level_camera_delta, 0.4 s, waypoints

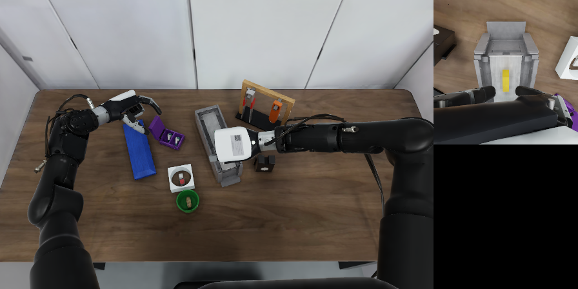R 28 738 368, -8 96 25, -95 0 -32, 26, tips -46 134 168, -43 176 166, -39 123 101, -55 122 97, -76 121 92. L -197 739 478, 73 62 -29, 37 1 93, 67, tips 32 113 180, 30 198 176, 27 120 107, 46 120 106, 66 124 106. Camera 828, 0 88 47, 100 0 0

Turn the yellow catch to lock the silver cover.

R500511500500499500492t501503499i501497499l500500500 L500500500500500500508t500501500i500499500m500500500
